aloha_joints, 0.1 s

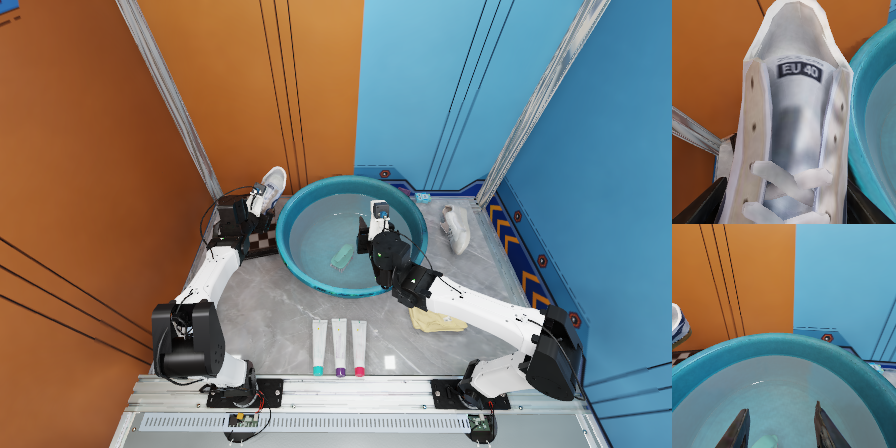R joints 53 83 65 10 45 7, 358 -31 318, 99 12 -12, 12 -99 -2, 45. L joints 3 84 64 1 8 24, 476 307 242, 92 -8 -38, -23 -91 -35, 74. Camera -124 57 882, 64 1 -77, 1 -100 0
[0.048, 1.475, 1.116, 0.017, 0.131, 0.424, 0.77, 0.920, 1.449, 1.143, 0.169, 0.785, 0.126, 0.47]

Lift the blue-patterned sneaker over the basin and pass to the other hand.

[-0.007, 1.369, 1.093, 0.087, 0.162, 0.521, 0.35, 0.911, 1.424, 1.220, -0.008, 0.764, 0.143, 0.48]
